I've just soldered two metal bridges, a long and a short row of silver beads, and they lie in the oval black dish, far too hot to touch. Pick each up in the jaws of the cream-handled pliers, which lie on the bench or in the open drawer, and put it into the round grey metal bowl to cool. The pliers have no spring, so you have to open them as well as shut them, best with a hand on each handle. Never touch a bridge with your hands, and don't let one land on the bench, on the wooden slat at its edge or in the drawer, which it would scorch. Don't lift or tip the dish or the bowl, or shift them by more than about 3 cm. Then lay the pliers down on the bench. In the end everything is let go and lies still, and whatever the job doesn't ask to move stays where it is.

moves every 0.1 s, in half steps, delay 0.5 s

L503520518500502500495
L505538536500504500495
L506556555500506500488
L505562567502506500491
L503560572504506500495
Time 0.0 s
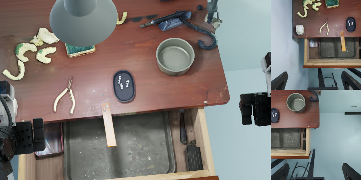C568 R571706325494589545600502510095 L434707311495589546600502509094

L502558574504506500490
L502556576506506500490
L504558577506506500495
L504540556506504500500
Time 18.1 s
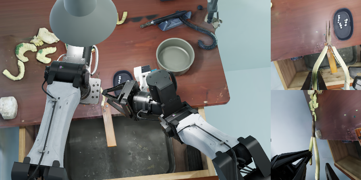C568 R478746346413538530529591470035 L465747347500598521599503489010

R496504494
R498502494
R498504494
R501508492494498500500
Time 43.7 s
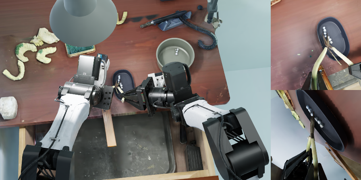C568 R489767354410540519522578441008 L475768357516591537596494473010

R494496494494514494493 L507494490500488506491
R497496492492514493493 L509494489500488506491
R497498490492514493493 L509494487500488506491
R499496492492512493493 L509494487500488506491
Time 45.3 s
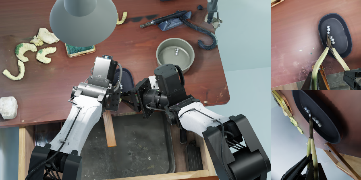C568 R488766353418550526524573436008 L477767355500593538598506484010

R493470512506506504493 L507468511508496495491
R495470512506506502493 L507468511508496495491
R495474512506506502493 L507474511506496494491
R497482510504506502493 L509482509504496494491
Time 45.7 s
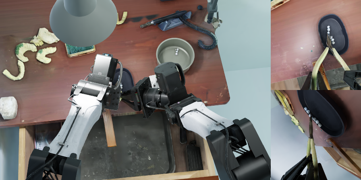C568 R488763353418551526524573436008 L477764354500593537598507484010

R497494508 L510492507502496494491
R498500504 L510500503500496494491
L508500503500496494491
L508500503500498494491
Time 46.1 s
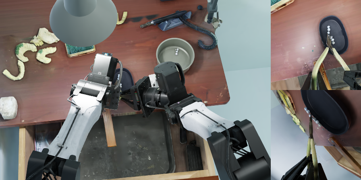C568 R487761353418550527524574437008 L476762354499592539598508484010

L508500503
L508500503
L508500503
R508486505 L516484505
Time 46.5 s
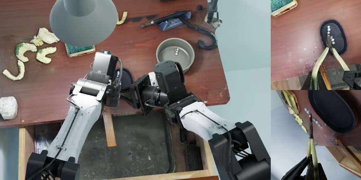C568 R487759354418549529523575438008 L476760355498592540599508485010

R514470505 L521468508
R531456512500504502493 L539454515502506496491
R549450516498506500493 L557450518502508494491
R569470517498508498493 L578468524502512494491
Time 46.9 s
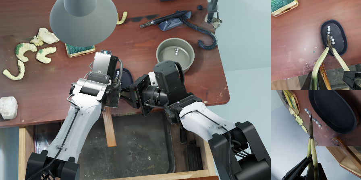C568 R487759354418549530523575438008 L476760355498592540599508486010

R583494518494508498493 L592492525498514494491
R573518512490506495493 L583518516494514496491
R573534510488506495493 L583532514494516498491
R578538508488506497493 L587538515494516498491
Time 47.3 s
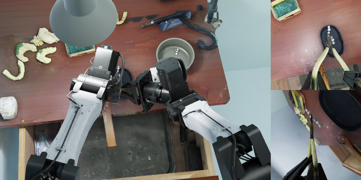C568 R489752356418547533520577440008 L477753357497590543599509487010

R585538512490510497493 L597536519496518498491
R593540513492510497493 L604538524496520500491
R593540513492512497493 L603540522496520500491
R587538513492510499493 L597538521498520500491
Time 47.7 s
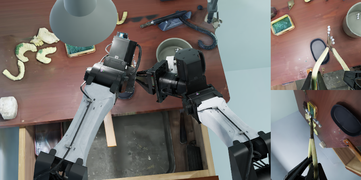C568 R500746362420545540517581443008 L489747363501588548598508483010

R583548512492508499493 L593548519496518500491
R579558512490508501493 L589558521496518502491
R556558504488504503493 L565558511492514503491
R538578497484502505493 L546580503488512505491
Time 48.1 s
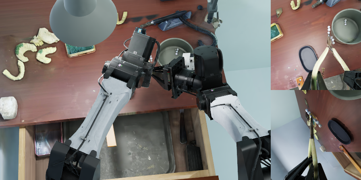C568 R512747366423544545514582444008 L501748368504587549597507478010

R525592494479500506493 L532594498485510507491
R521594492479498506493 L528596496485510509491
R517590491481498507493 L526592496485510507491
R515570487484498505493 L523572494488510505491
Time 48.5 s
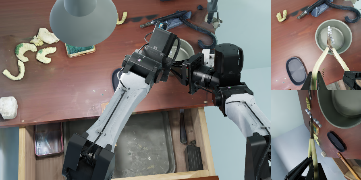C568 R525748371427544552512584446008 L514749374509585552596507472010

R511554485486498505493 L519556491490510505491
R509542485488496505493 L515544491492512503491
R509540485489494507493 L513542491492514503491
R511540483489490507493 L511542493490518501491
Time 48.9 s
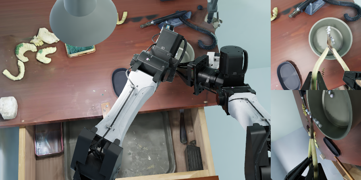C568 R528755373427545552510582444008 L517756376509586549596507471010

R513538483489488509493 L508542495490522499491
R515536483491484511493 L506538496488524497491
R513530483493482512493 L502532496488526495491
R509516481495480512493 L498520496490526493491
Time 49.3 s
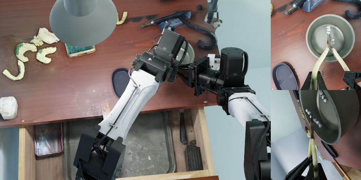C568 R529758373427545551510581443008 L518759376509587548595507471010

R508504477497480512493 L496508494490528493491
R504486474497480510493 L495490490494526494491
R500468470499480510493 L491470485496524496491
R496456470501482510493 L487458483498520498491
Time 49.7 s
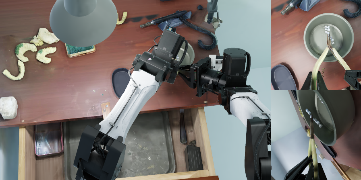C568 R530759373425544550509581443008 L519760376511588547595505468010

R494444467503482510493 L487446481500520498491
R496454470503484510493 L489454483500518500491
R496468474501484510493 L489468487500518500491
R496482476499484510493 L491484489498518502491
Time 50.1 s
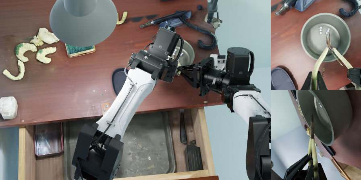C568 R532758372423543547510581443008 L519760376517588544593500463010

R496490476499484510493 L491490489498516502491
R496490478499484510493 L491490489498516502491
R496488478499484510493 L491490491498516502491
R496488480501486510493 L491490491500514502491
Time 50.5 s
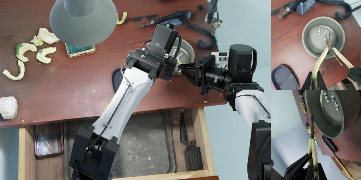C568 R532753371423543547511582444008 L519755375519587545593499462010

R493490483501488508493 L492492493502512504491
R493494487502490506493 L494496496502510504491
R495498490500494504493 L498500500502508504491
R495500492 L498502500502506504491
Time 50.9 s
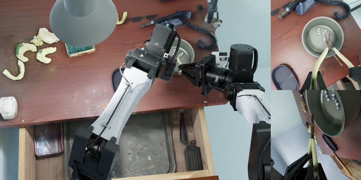C568 R532753371422542546511582443008 L519755375521587544592498461010

R495500492
R494500494 L498502502
R494500494 L498502502
R494502494 L498502504
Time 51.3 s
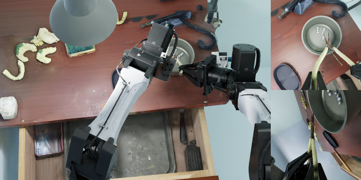C568 R532751369419540543510582444008 L518753374522588543591498458010

R494502494 L498504504
R494502496 L498504504
R494502496 L498504502
R494502496 L498504502
